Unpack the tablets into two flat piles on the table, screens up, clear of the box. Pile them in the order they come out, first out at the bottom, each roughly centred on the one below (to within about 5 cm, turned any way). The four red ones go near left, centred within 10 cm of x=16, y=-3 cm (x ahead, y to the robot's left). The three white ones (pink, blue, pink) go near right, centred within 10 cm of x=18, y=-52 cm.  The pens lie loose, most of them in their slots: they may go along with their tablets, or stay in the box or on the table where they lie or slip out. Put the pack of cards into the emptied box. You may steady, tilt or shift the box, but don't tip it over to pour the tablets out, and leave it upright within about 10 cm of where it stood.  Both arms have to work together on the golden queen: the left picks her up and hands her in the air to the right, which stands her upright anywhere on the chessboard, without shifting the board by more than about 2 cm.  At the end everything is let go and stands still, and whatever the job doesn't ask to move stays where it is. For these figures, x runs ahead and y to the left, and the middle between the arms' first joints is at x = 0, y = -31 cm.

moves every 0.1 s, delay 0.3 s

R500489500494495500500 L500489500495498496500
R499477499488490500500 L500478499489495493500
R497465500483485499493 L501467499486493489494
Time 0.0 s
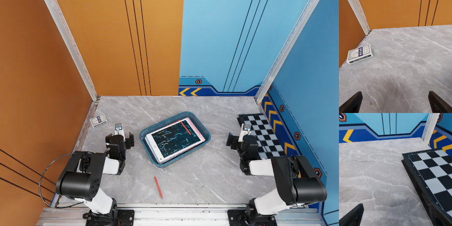C550 R596700382518540590598498482095 L433699382479537590598513517095

R491464498480481499493 L501466498483491487494
R474488492474479499493 L511489485477491487493
R459509486469479499500 L522508475472491487500
R463519483474484500500 L519517473476492491500
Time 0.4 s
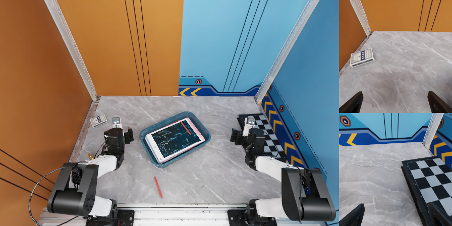C550 R598688384512544589599497488091 L433688385479541589598507520091

R460518486478486500500 L518515473480491493500
R460518489480489500500 L518511474484490494500
R452512494482488499500 L524506476486490494500
R464506496487492499500 L518501483490492495500
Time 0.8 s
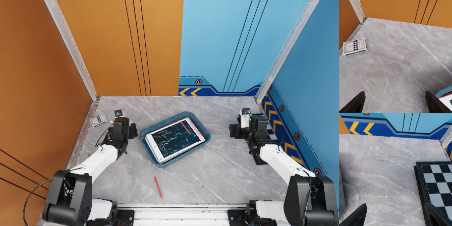C550 R588684384498562578600495507086 L441686381482562577597499523086

R468505496488493500494 L516503483490491495493
R467505496487494500494 L518505482488490495493
R458505498486492500500 L525504481487490495500
R467503497489494499500 L519501485490492496500
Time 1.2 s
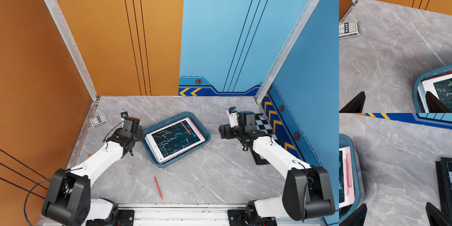C550 R576687384489572569598496519085 L450687376484570570596496526085

R469504496488494499500 L516502483490491497500
R467505495487494499500 L517503481489490497500
R458504497486492499500 L524502480488490496500
R467504495488494499500 L518501483491492497500
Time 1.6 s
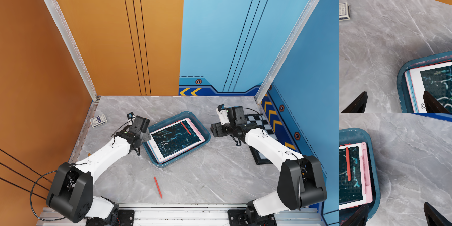C550 R564687385484578560596499528080 L459688373486577562595492531080

R468505493487494499493 L516501482490491497493
R466505493486493499493 L519503480489491496493
R459505494486492500500 L525502480488492495500
R466505492487493500500 L521503482489494496500
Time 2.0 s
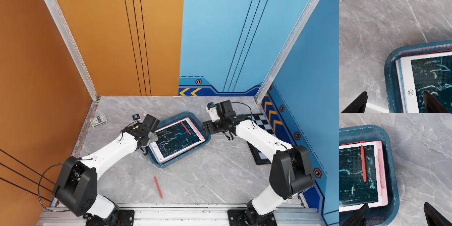C550 R553687386480584551594501535079 L468688369487583555593490536079

R472506489488494499500 L515503482490493497500
R477505490488495499500 L512503484490494498500
R477504491489495499500 L513502484491495498500
R479505491490495500500 L511501486492496498500
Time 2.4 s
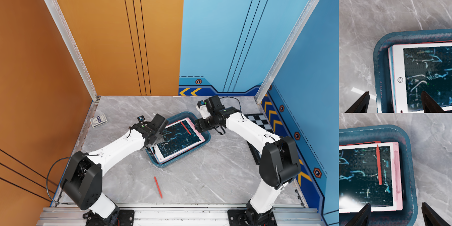C550 R542687387477588542591504542074 L476688366490587548590488542074

R483505490491496499500 L508501488493496499500
R486505490492497499500 L505501489493496500500
R487504491493497499500 L505501490494497500500
R487504491493497500500 L504501490494497500500
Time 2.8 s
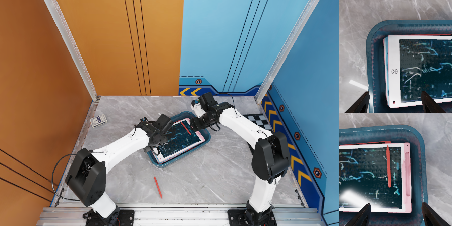C550 R536688387475591534589507546074 L481689363492590542588486546074

R487504492493497500500 L504501490494497501500
R487504493493497500500 L505500491495497501500
R490504492494497500500 L503500492495498501500
R493504491495498499500 L499500493496498502500
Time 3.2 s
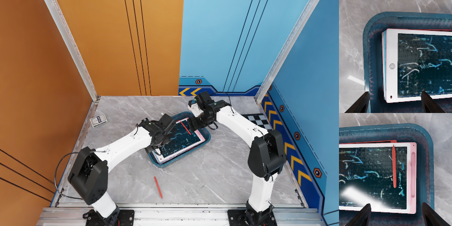C550 R533688387475592531588508548074 L483689362493592540587486547074

R495504491496498499500 L497500494496499502500
R495503492496499499500 L496500495497499502500
R495503493497499499500 L496500495497499502500
R496503493497499500500 L496500495497499503500
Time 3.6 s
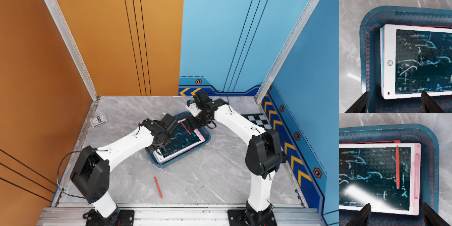C550 R531688387474592529587509549074 L485689361494592538586486549074

R497503494497499500500 L497500496498499502500
R498502496 L498500497
R499502498 L498501498
hold
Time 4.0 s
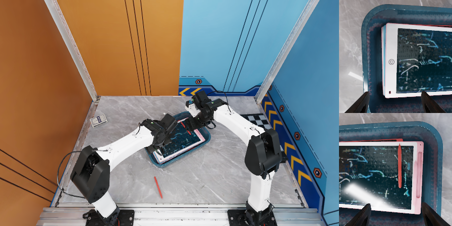C550 R530688386474593527586509549074 L485689360493593536586487549074

hold
hold
hold
R501507513501504499510 L499507514499497502510
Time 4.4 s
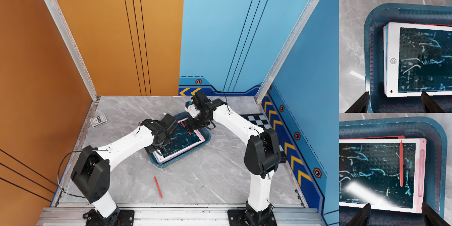C550 R530689385474593525586510549074 L484689360492593535586488550074

R503516525502508497510 L498513527499494503510
R503516524502508497506 L498513526499494503506
R506521524503508496511 L495515527500493502511
R507518522504508496511 L495512526501493502511
R507516525505508496506 L497512528502493502506
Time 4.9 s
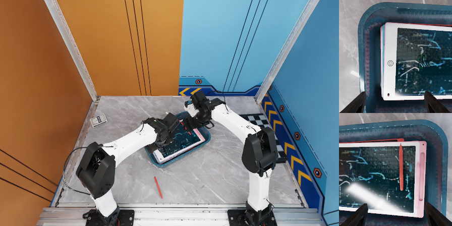C550 R529693389476594525588510546083 L486693364489594532585492552083

R506511521505507496500 L496509522502495501500
R506511516505505496500 L496510515502496501500
R505510511505504497500 L496509511502497500500
R504511509505503497500 L497511510502497500500
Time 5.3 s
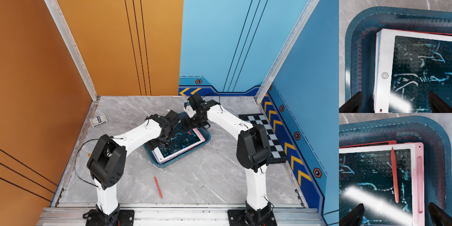C550 R529698392480594526590508542094 L486697369486594530583494556093

R504515505503502496500 L497513509502498501500
R504517502502501496500 L496513508502498501500
R503517502502501496500 L495514506
R504517502502501496500 L494515505501498502500
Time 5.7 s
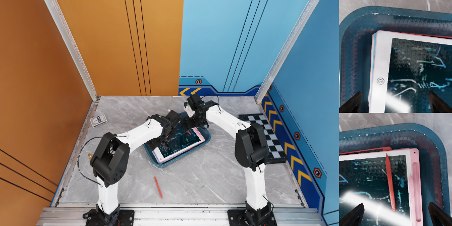C550 R529700395482594530592505539094 L487700371487594531582493557093

R504517502502502496500 L494515504500498502500
R504515502501502496500 L493513504500498502500
R505512501501502496500 L493510503500498502500
R505509501501501497500 L492508502
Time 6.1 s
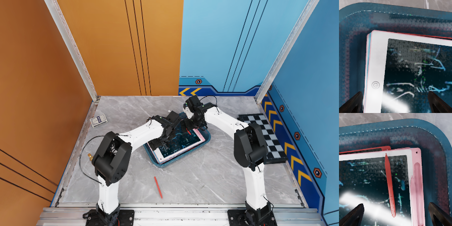C550 R529703395483594531592504540094 L487702372487594532582492557093

R505506501501501497500 L492507502500498502500
R505506501 L491507501500498502500
R506506501 L491507501500498503500
R505506500 L492506501
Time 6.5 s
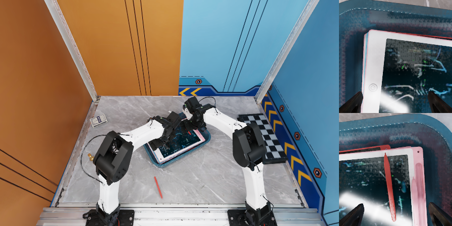C550 R528705395484594531592503539094 L488703373487594532582492557093

R504505500 L494503502
R502503500 L497501501
hold
hold
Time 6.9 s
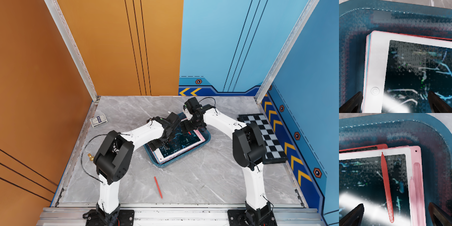C550 R529706395486594532592501539094 L486705373485594531581493558093

hold
hold
R501507499 L498506499
R502514498 L496513498
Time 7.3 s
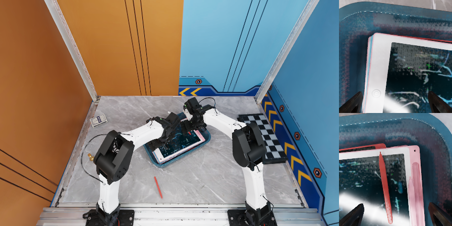C550 R530706395487594532592500538094 L486705373484594532581494558093

R503516497 L496517497
R502512499 L498516499500500499500
R502512498498500502500 L500511501
R504514495495500504500 L499511497497500500500
R505513493494500503500 L499509495496501500500
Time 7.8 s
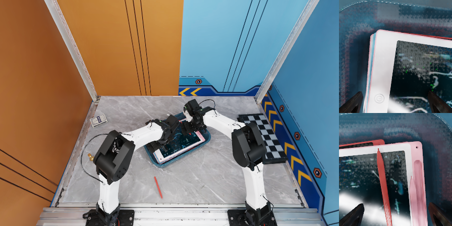C550 R530709395486593533592500538094 L484708372484593532581494559093

R504511492493500502500 L499508495496501500500
R503509492494500500500 L500507496496501500500
R503509492494500500500 L501506497496501500500
R501508492494500500500 L503505498496501499500
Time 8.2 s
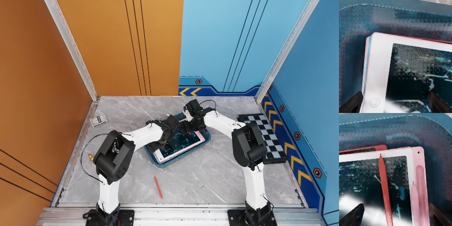C550 R529709396482592533592504539094 L485709374485593534580492559093

R499508491493499501500 L506504500497501498500
R496507489493499501500 L509503502498501497500
R494507489493498502500 L511502503499502496500
R493506488493498503500 L512501504500502495500
R490506488493497503500 L514499505500502494500
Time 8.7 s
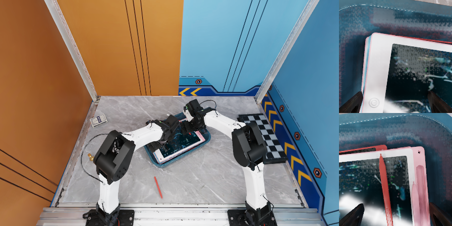C550 R529709396481593533592505539094 L485709374485593534580491559093

R489505487493497504500 L515499506501502493500
R490505488494497504500 L513499505500502494500
R492504490494498503500 L512499504500502495500
R492504490494498503500 L512499504500502495500
R492504490494498503500 L512499504500502495500
R492504490494498503500 L512499504500502495500
R492504490494498503500 L512499504500502495500
R492504490495498503500 L512499504500502495500
R492504490495498503500 L511499504501502495500
R492503491496498504500 L510499504501501496500
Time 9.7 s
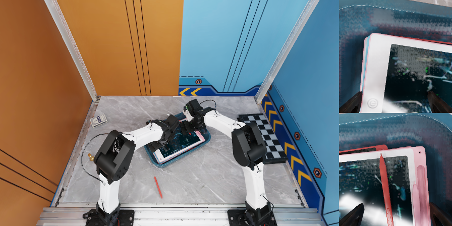C550 R529709396481593532592505539094 L485709374485593534580491559093

R492503491496498504500 L510499504501501496500
R492503491496498504500 L509499505502501496500
R492503492496498503500 L508499505502501497500
R493503492497498503500 L508499505502501497500
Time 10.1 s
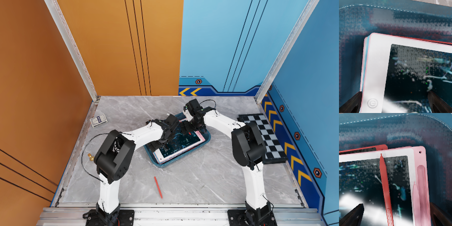C550 R528709396481593532592505539094 L485709374485593533580491559093

R493503492497498503500 L508498505502501497500
R493503492497498503500 L508499505502501497500
R493503492497498503500 L508499505502501497500
R493503492497498502500 L508499505502501497500
R492503492497498502500 L508498505502501497500
R493503492497498502500 L508498505502501497500
R493503492497498502500 L508499505502501497500
R493503492497498502500 L508499505502501497500
R488500491496497505500 L514494508505501493500
R483498490495496509500 L520489511508501489500
R480490491495495512500 L520483511511502486500
R478483493496495516500 L520477510513502484500
R478481493496494515500 L519475509513502483500
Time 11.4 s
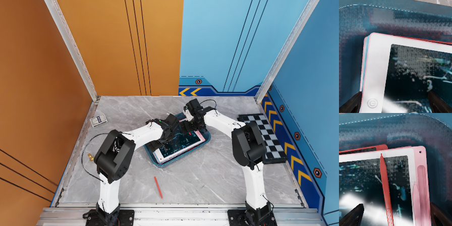C550 R528709396480593531592507539094 L485709374486593533580491560093

R479480494497494514500 L519473508513502484500
R479478493497494513500 L519471509513502484500
R479477493498494513500 L518468510514502484500
R478473492497493514500 L520461512515503483500
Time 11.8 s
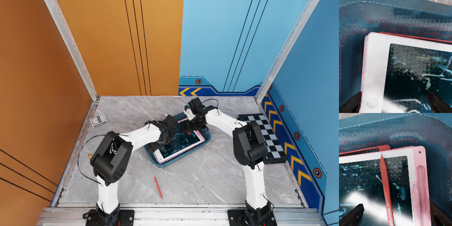C550 R528708396474593527591515538095 L485708373490593535580487559094

R476468492497492516500 L523453515518503481500
R476460490496491520500 L525440517522505477500
R474453489495489523500 L527430518525506473500
R478449492498491519500 L522434516521505477500
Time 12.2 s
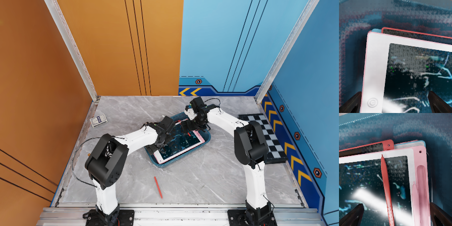C550 R528707394468593521590522538095 L485707371495593536580482558094

R479447495501492514500 L518442514517503483500
R481452496504493510500 L516454512512502488500
R483457496505494508500 L514462509509502491500
R485461497505495507500 L512463509508502492500
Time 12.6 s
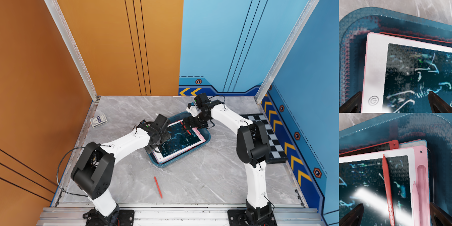C550 R528700393459590514587534537095 L485696371506589545578467554094

R487461500506495507500 L511464509509501493500
R488461502507496506500 L509465509509501494500
R489463503508496506500 L508466508509500494500
R491465504508496505500 L507467508508500495500
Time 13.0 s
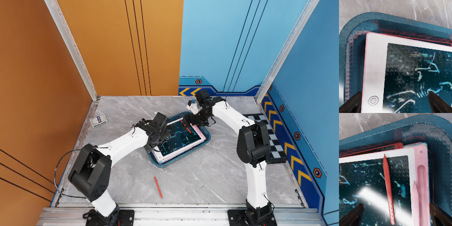C550 R528697393458590513586535537095 L484695370506590544578468554094

R492465505509497505500 L505467507508500495500
R492466506509497505500 L505469507508500495500
R492469506509497505500 L505471507508500495500
R492469506509497505500 L505472508509500495500
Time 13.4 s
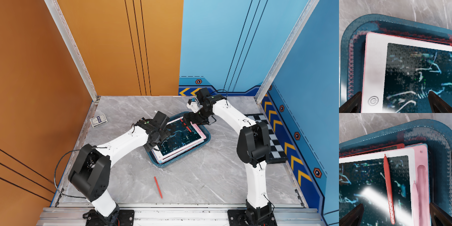C550 R528694393458590513586535537095 L484693370506590543578469554094

R492470506509497505500 L506472508509500495500
R493470506509497505500 L506473508509500495500
R492470507509497505500 L506473508509500495500
R493471506509497504500 L506474508508500495500
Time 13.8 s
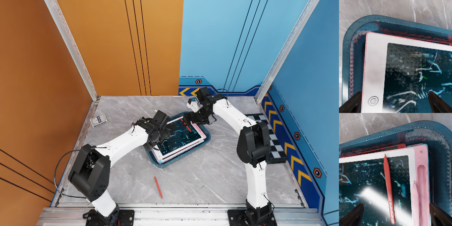C550 R528693393458590512586535537095 L484692370505590543579470554094

R494475504507498504500 L505480508507500496500
R495480501506498503500 L505489507505500497500
R495487499503499502500 L505496505503500498500
R495494498 L505500505
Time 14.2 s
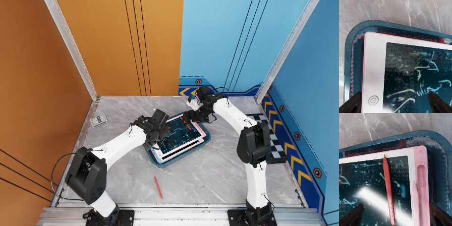C550 R527690394457589515585535539095 L484687370507588546578466553094

R496500498 L505500504
R496503497 L505500504
R496503497 L505500504
R496503497 L504500504
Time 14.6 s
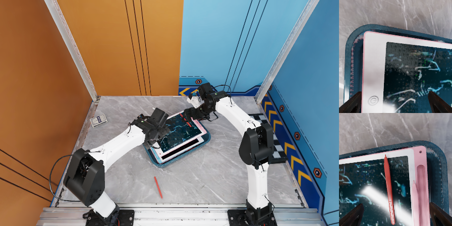C550 R527685395455587520584534541095 L484686371508587548577464552094

R496503497 L505500504
R496503497 L505500504
R496503497 L505500504
R496503497 L505500504
R496503497 L505500504
R496503497 L505500504
R499497489498500502500 L513494500502501497500
R503491480497500504500 L522488497503503496500
R515490472498502504500 L531485491503505495500
R523492466497504503500 L539483486503505495500
R518498470496503503500 L535486488503504494500
R518505471496503503500 L534489487503503494500
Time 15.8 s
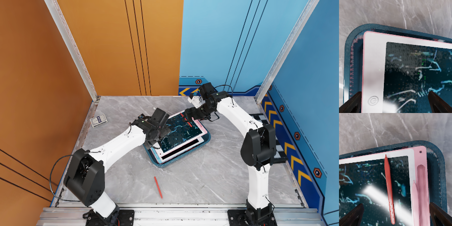C550 R530682393455586522585534541095 L487684369508587548579465550094

R519513470495504503500 L535492488503503494500
R522517467493504502500 L536492487503504494500
R524515466493505502500 L539492487503504494500
R524514466493505502500 L539492489503503494500
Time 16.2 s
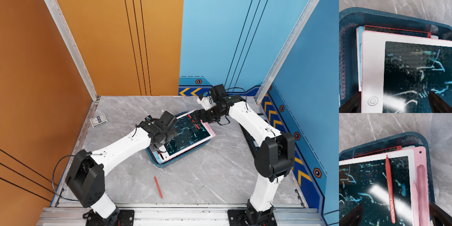C550 R539678385455585527586534537095 L495683364511587548582465545094

R527516463493505502500 L540495488503503494500
R518515471493503502500 L533497494502502494500
R518516471492503503500 L533500494502502495500
R519516469492503503500 L535500493502502495500
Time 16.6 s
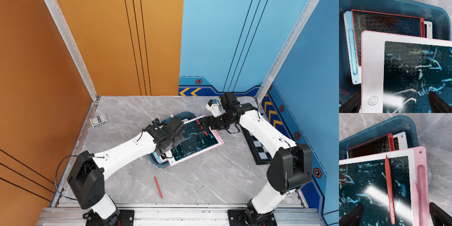C550 R550679376457585529589534531095 L504681357516587548584463539094

R526518461491504503500 L540501488502503495500
R518515467491502503500 L533501492502502496500
R517515466491502503500 L532501493502501496500
R518517464490502504500 L533501492502502496500
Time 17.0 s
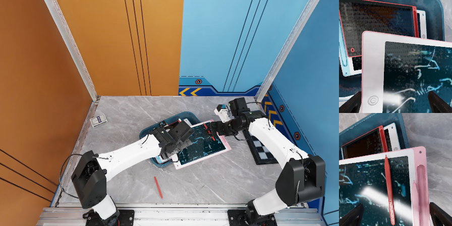C550 R557680370459586531590534527095 L510681353519586547586462535094

R524520456489503504500 L539502488501503496500
R517517462489502504500 L533501491501502496500
R515516461489502504500 L532501491502501496500
R516518459488502505500 L533502490502502496500
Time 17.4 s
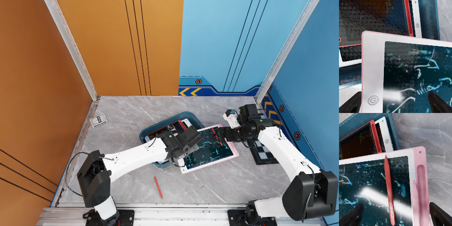C550 R565680363461586534592533522095 L518681349522586546587462531094

R522520452487503506500 L539502487502503496500
R515519458487502506500 L533502491501502496500
R513519457487501506500 L533502491502501497500
R513519454486502507500 L534502490502502497500
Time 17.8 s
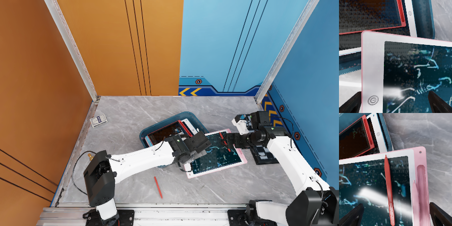C550 R574680356463586536593532518095 L526681344524586545589462526094

R517520449485503507500 L538502488502503496500
R518522446485504508500 L542505486502503495500
R518525446486504508500 L544507486502503495500
R510525453486503509500 L538507490502502495500
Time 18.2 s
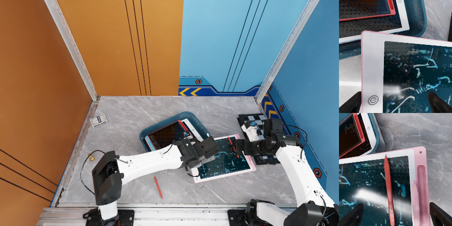C550 R584681347467586539594531512095 L535680338528586543590461520094

R505534458486502509500 L535516493502501494500
R501543462486503510500 L532524496502500493500
R499544464485503511500 L531525499502500493500
R494545470486503511500 L526533500502499494500
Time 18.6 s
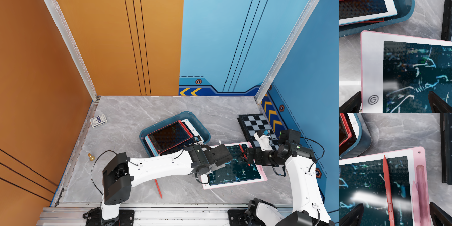C550 R592683340470586542595529507095 L544682333531586541591460515094

R489545476487502511500 L522539502502499494500
R485551476487502512500 L518544503502498494500
R484552476486502512500 L518545503502498494500
R485550476486503511500 L515544503502498495500
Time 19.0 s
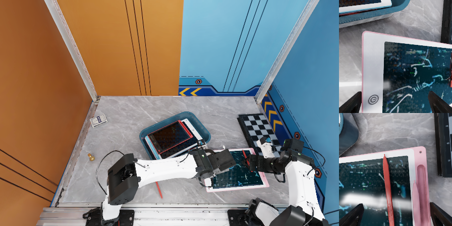C550 R597693337473587541596529504095 L548687331533585541590459513094

R487548477486503510500 L512542503502498496500
R491541477486503508500 L503538502501497500500
R494535477487504506500 L494536501501497504500
R498530477487504504500 L486535500500497508500
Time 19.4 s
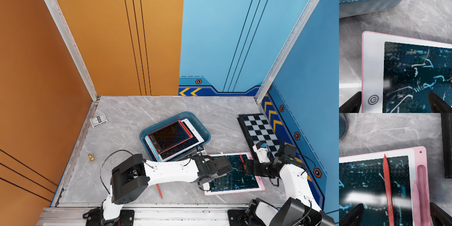C550 R597705337472587541596528504095 L548701332531586541591461513094

R501530477487504502500 L477538499499497512500
R510526478486505500500 L464539497499497515500
R518523479487505498500 L453539495498497518500
R523520480488505497500 L446538494498497520500
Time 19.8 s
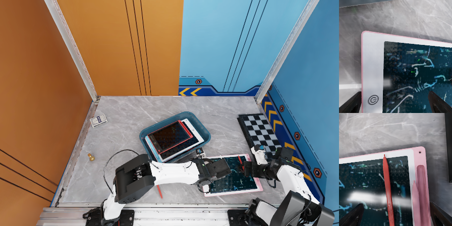C550 R597709337473587542596528504095 L549705332531586541591461513094

R524519481488505495500 L446532495497497521500
R518504484489504495500 L456513494497498516500
R512490486490502497500 L464495493497498512500
R511492485490503497500 L463497494497498513500
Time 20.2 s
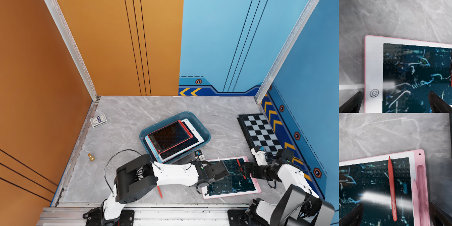C550 R598711337469586541595532504095 L547710331531586541591460513094

R512502482489504496500 L461506495497497516500
R512516477486505496500 L457520495497497519500
R514520478485505495500 L454528495497497522500
R516520480486505494500 L452530495497497522500
